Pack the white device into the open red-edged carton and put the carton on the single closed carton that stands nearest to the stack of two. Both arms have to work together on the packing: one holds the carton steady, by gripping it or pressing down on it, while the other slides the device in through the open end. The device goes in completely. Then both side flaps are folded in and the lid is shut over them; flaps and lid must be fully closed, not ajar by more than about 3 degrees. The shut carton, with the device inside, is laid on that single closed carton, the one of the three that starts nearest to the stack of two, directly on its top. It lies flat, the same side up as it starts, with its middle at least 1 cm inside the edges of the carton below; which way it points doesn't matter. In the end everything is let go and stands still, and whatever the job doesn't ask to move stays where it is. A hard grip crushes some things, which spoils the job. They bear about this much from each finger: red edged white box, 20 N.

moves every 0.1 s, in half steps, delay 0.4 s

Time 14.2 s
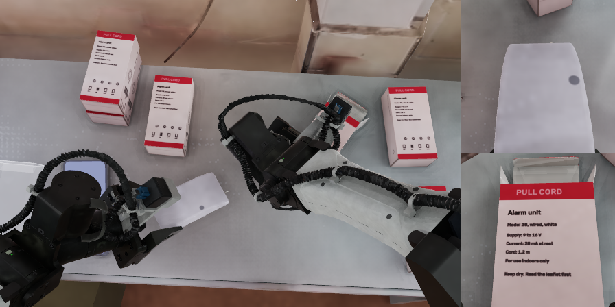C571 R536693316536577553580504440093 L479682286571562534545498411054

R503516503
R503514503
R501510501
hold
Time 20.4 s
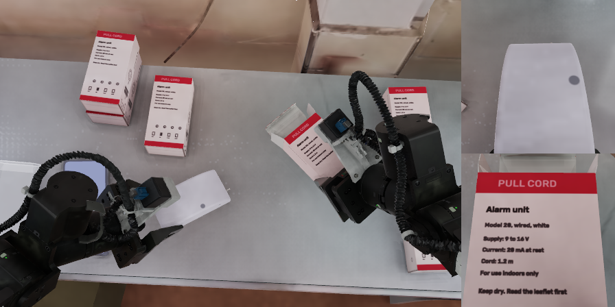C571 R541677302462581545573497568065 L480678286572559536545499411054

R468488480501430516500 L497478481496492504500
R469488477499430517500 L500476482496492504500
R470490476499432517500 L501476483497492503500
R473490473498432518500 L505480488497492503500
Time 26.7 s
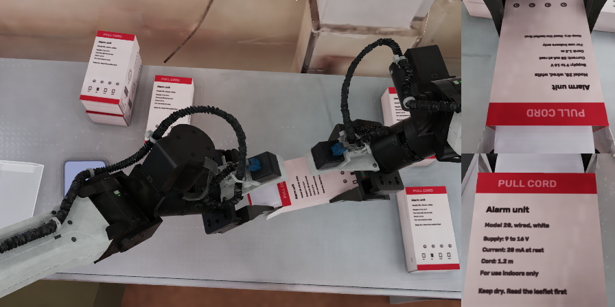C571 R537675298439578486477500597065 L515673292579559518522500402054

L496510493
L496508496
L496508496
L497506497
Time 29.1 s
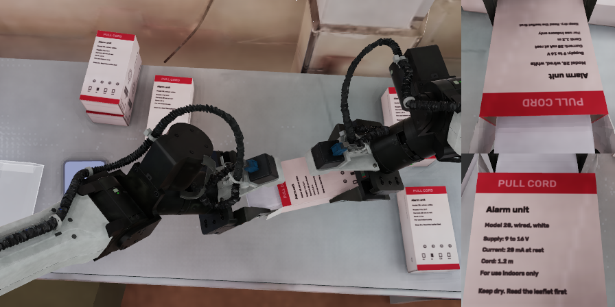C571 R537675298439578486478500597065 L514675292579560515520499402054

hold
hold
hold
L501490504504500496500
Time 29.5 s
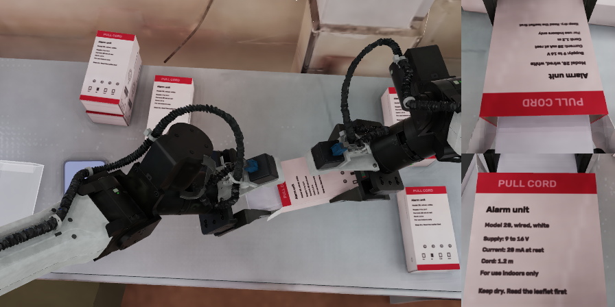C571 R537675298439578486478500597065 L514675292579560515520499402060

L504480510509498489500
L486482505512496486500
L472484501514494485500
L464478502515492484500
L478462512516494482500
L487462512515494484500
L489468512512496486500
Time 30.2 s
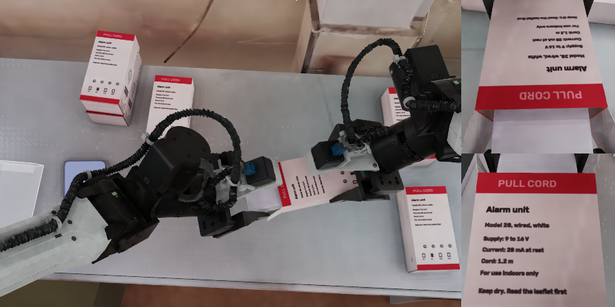C571 R537675298439578486478500597065 L512677291579559516520499402060

L487476506509496489500
L487478506509496492500
L488476505509496492500
L488476505509496492500
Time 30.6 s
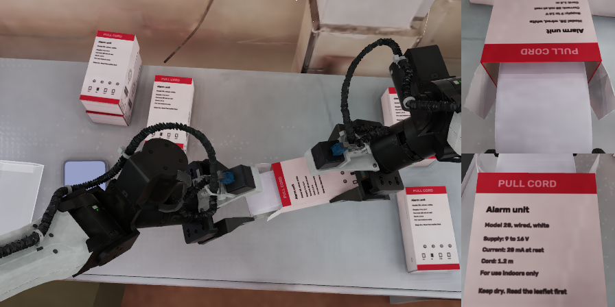C571 R537675298439578486478500597065 L507677290580557519522501403060

L487478506509496492500
L491478511509496492500
L495476512509496492500
L501472513509498492500
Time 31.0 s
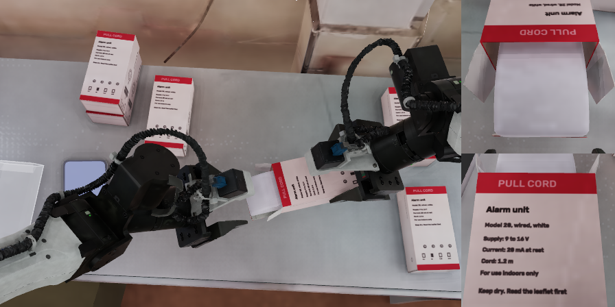C571 R537675298439578486478500597065 L505678289580557520523501403060

L502472511509498492500
L502472511509498492500
L502472511509498492500
L501476510509498492500
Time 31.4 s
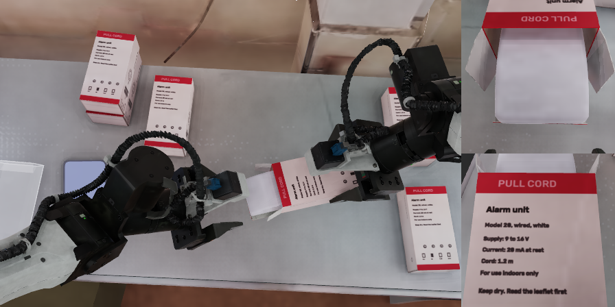C571 R537675298439578486478500597065 L503679289579557520524501403060

L501484507506498495500
L500494503
hold
hold
hold
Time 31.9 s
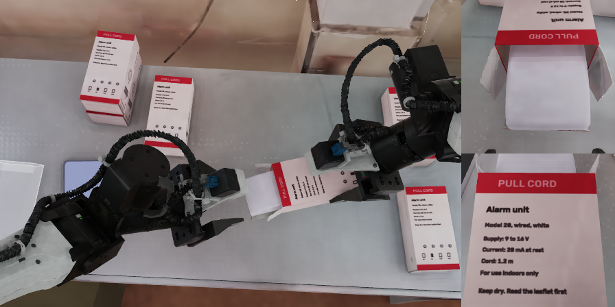C571 R537675298439578486478500597065 L504676290581554523525503403060

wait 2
L501498499501500499534
L504492499504502496534
L510492478506508495517
L515490457508512490500
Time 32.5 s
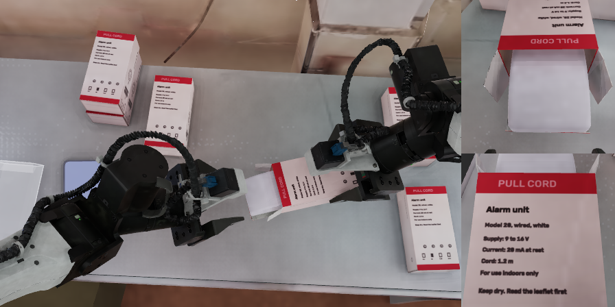C571 R537675298439578486478500597065 L504675290581553523525504403060

L520496439506518492500
L526500428505522493500
L538500452504518496500
L547498474503514497500
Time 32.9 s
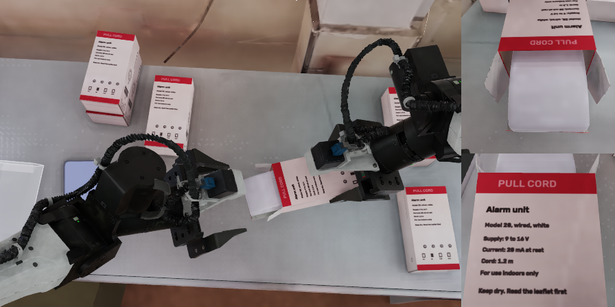C571 R537675298439578486478500597065 L503675289582552523525505403093

L557498494501512499500
L569502508500510500500
L576496512500510500500
L574494511501510499500
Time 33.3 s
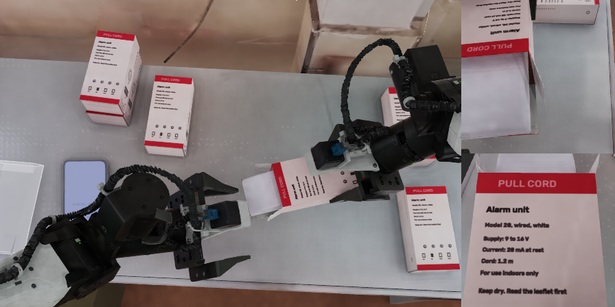C571 R537675298439578486478500597065 L506675280586549517516507401093

L561496507501508499500
L549500504500506500500
L538502501
L535502500
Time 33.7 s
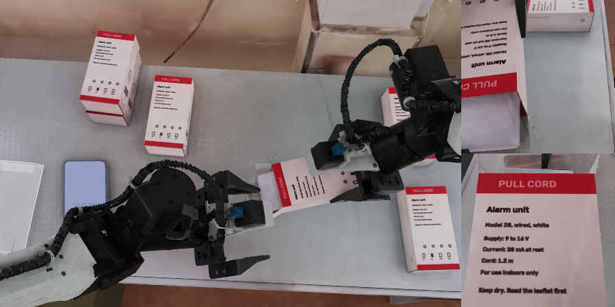C571 R537675298439578486477500597065 L515676281586549513511506401093

L521504497
L510506496
L478508488497500503500
L450510480496496504500
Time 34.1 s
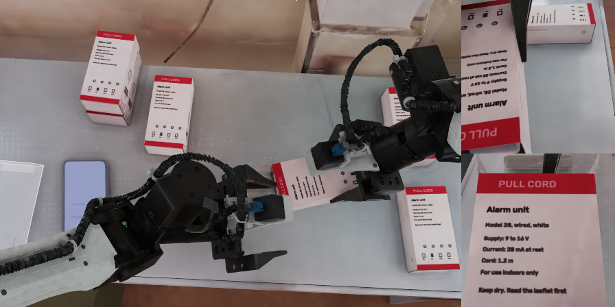C571 R537675298439578486477500597065 L520675282587548512509507401093

L429506478497494503500
L426492489500490500500
L444494521500486500500
L460504542497484503500
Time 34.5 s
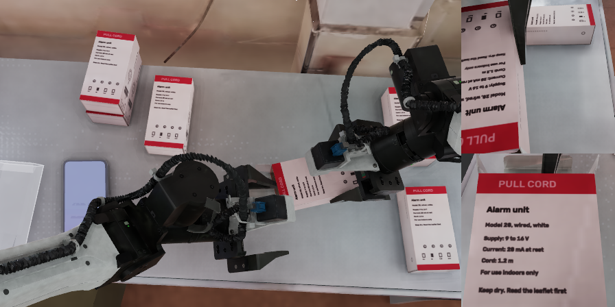C571 R537675298439578486477500597065 L519675281587549511509507401093

L476514554494484505500
L486518553494486505500
L497518535494492505500
L516512523494498505500
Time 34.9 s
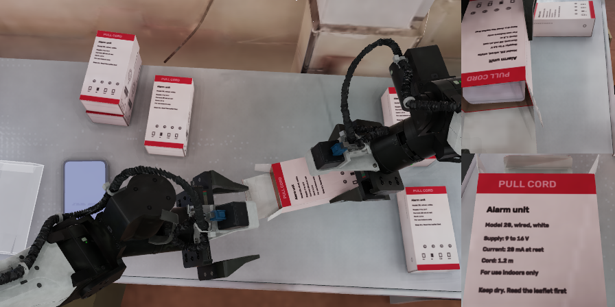C571 R537675298439578486478500597065 L509672282587546518516509402093

L532502517
L542500516497504503500
L539508510496506504500
L534510505496506504500
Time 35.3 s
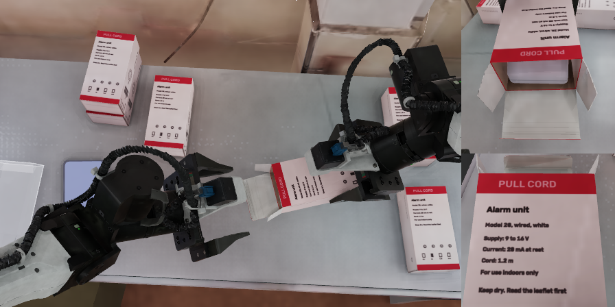C571 R537675298439578486478500597065 L505674289585548524524508403093

L533510500496506504500
L530508497496506504500
L530508497497506503500
L530510497496506504500
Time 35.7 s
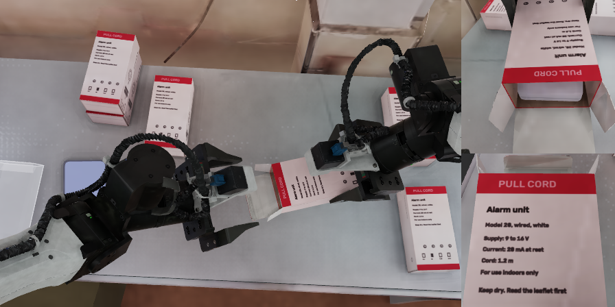C571 R537675298439578486478500597065 L509673292585547525524508403093

L531510499496506504500
L527508500497506503500
L521508497497504503500
L517510495496504504500
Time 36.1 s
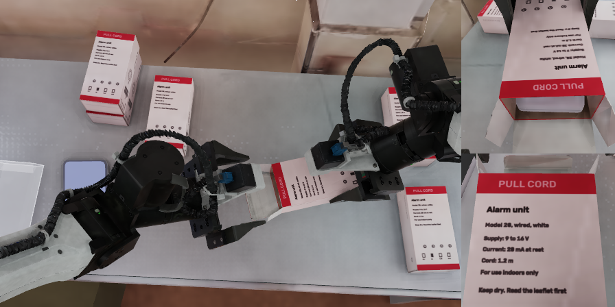C571 R537675298439578486478500597065 L511673292585547523522508403093

L516510494496504504500
L517510495496504504500
L516510497496504504500
L512510495496504504500
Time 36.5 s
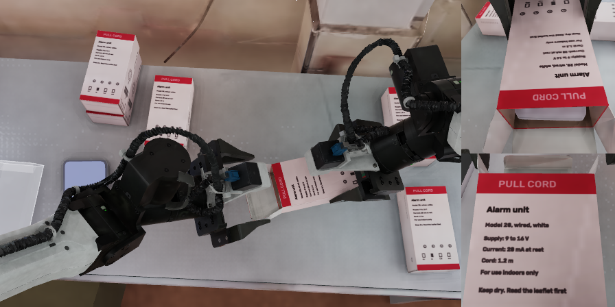C571 R537675298439578486478500597065 L513673293585547523522508403093

L503512494
L500510494
L499508496
L500504497
hold
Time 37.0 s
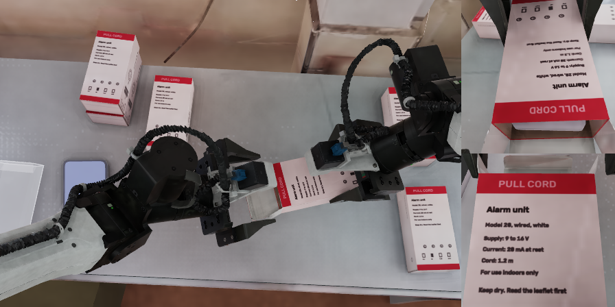C571 R537675298439578486478500597065 L515673293585547522520508402094

hold
hold
hold
hold
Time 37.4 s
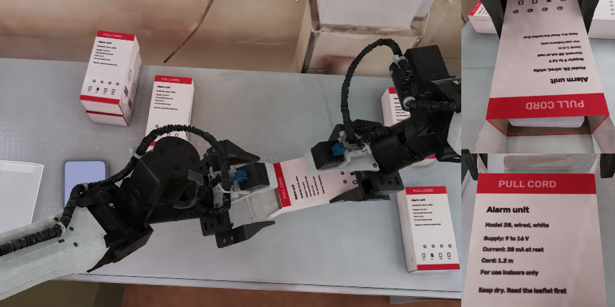C571 R537675298439578486478500597065 L514674293585549521520507402094

L501498499501500499460
L500498500501500499460
L500500500501500499460
L500500500501500499472
L500500500501500499482
L500500500501500499495
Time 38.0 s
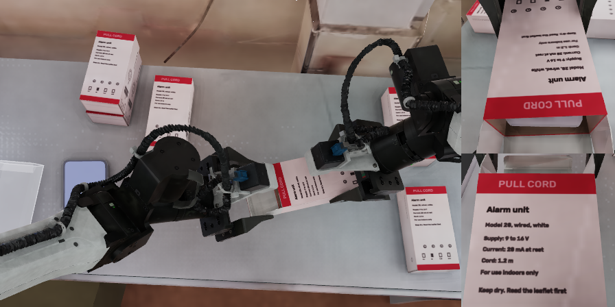C571 R537675298439578486478500597065 L515675292585549520520506402064

hold
hold
hold
L501496501
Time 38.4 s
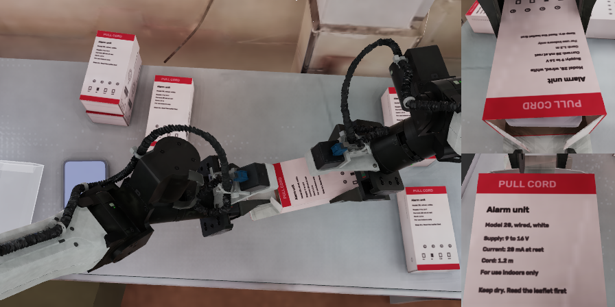C571 R537675297439578486478500597065 L515675292585549520519506402026

L504496502
L513498502503502497500
L523498501
L525498501
L524490505504502496500
L504482510506498495500
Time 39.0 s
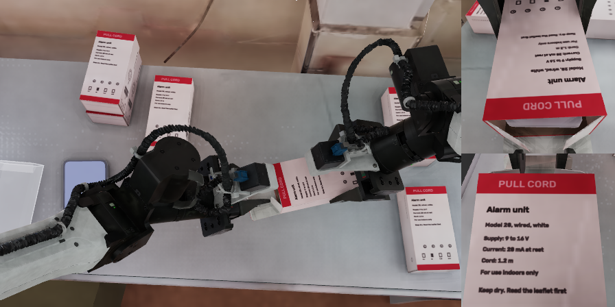C571 R537675297439578486478500597065 L515675292585549520519506402026

L484480509504494496500
L455476503507490493500
L428472498509488489500
L433472504515486484500
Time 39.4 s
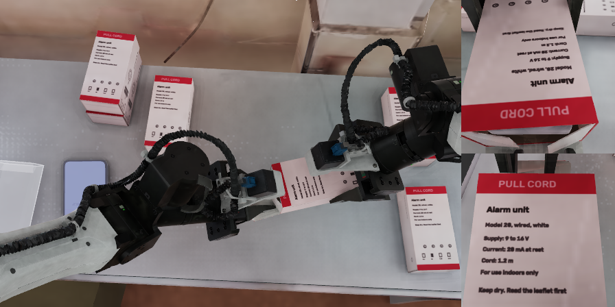C571 R537675297439578486478500597065 L517677291585550517517506402026

L452472519521486478500
L477506516514492485500
L484536512506494495500
L490562509499496501500
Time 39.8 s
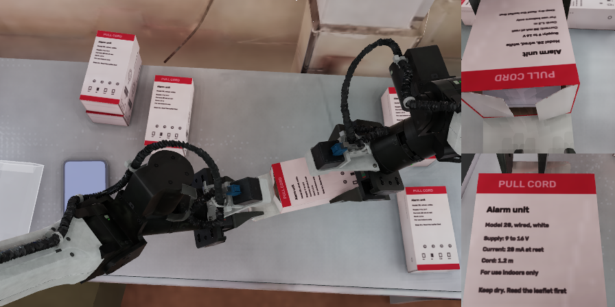C571 R537675297439578486478500597065 L511677288585549520519506402026

L488548508
L501544504494498508500
L513542502491502511500
L518516505489502512500
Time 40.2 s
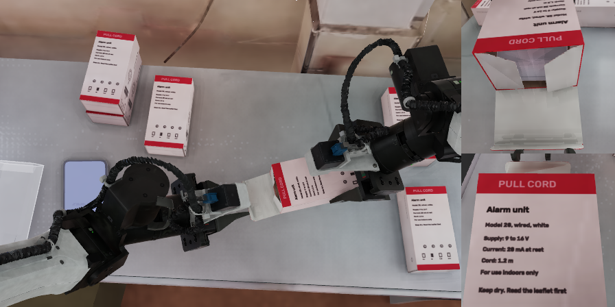C571 R537675297439578486478500597065 L507681289586545524522509403026

L518484505491502511500
L518442505496502504500
L515416505500502500500
L521412508503502497500
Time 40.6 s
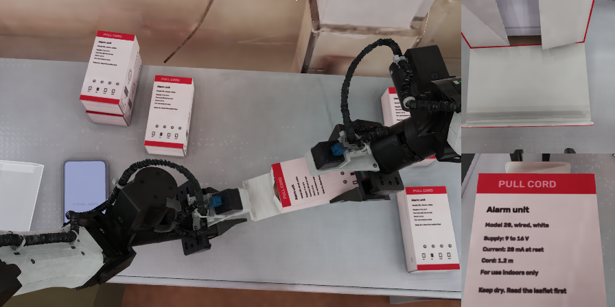C571 R537675297439578486478500597065 L507690288584550521522506403026

L533412513507504493500
L533436510506504495500
L520466504
L511484501
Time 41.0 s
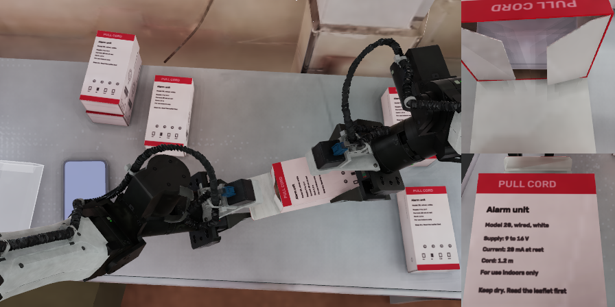C571 R537675298439578486478500598065 L510684290583552520520505402026

L513486502
L515486505499502501500
L514490506
L508498506
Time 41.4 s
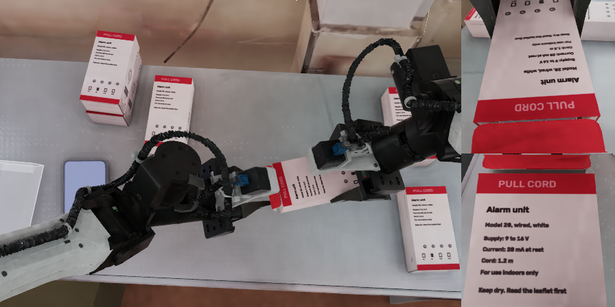C571 R537675298439578486478500598065 L516675292586547520519508402026

L506500503
L506498503
L504496502
L504496502
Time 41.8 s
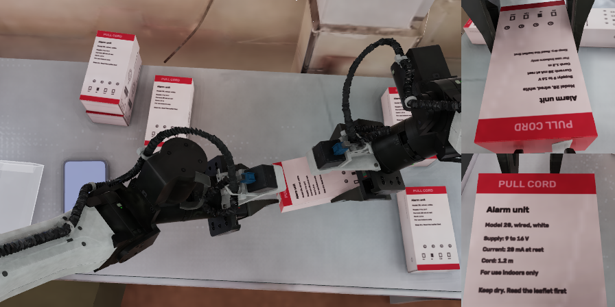C571 R538675298439578486478500598065 L518673292586547519518508402026

L504496502
L504496502
L504496502
R496498498 L503496503
R496498498 L503496503
